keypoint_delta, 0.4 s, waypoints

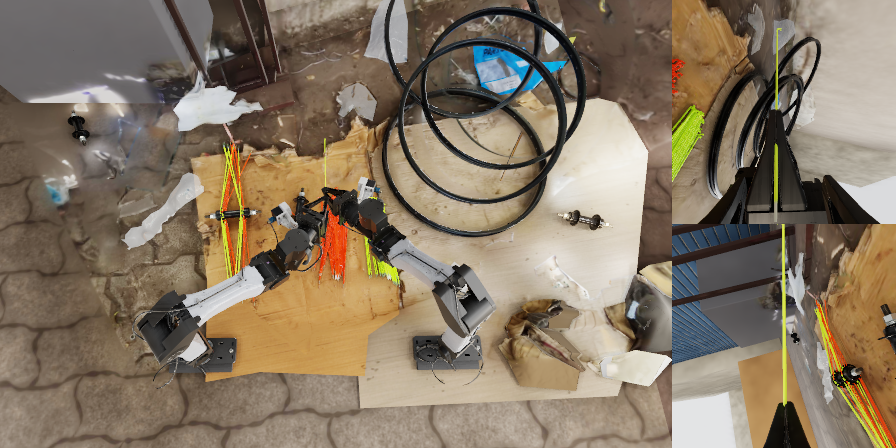R -10 960 413, -70 20 68, 1 96 -27, 2. L -14 936 357, 46 23 86, -1 -96 27, 57. Camera 1170, 2 95 31, 100 -2 0

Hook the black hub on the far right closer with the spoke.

R500500500500504499500496501 L504506499500516495499486504
